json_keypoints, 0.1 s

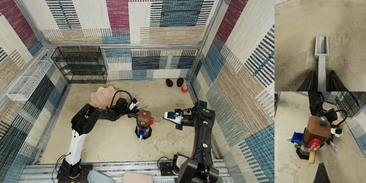R 207 -232 247, 38 79 -48, 91 -22 36, 0. L 419 -74 13, 41 -77 -49, -88 -48 1, 30. Camera -132 -73 893, 64 -1 -77, -3 -100 -1
{"right": {"points": [161.7, -327.0, 304.9, 198.1, -230.1, 243.4, 216.3, -234.5, 250.5]}, "left": {"points": [370.0, 17.5, 71.9, 397.3, -86.4, 12.8, 441.3, -62.5, 12.3]}}

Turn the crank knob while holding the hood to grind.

{"right": {"points": [161.6, -327.1, 304.7, 198.1, -230.1, 243.4, 216.3, -234.5, 250.6]}, "left": {"points": [356.1, 39.2, 88.0, 383.8, -64.8, 29.3, 428.0, -40.6, 29.1]}}
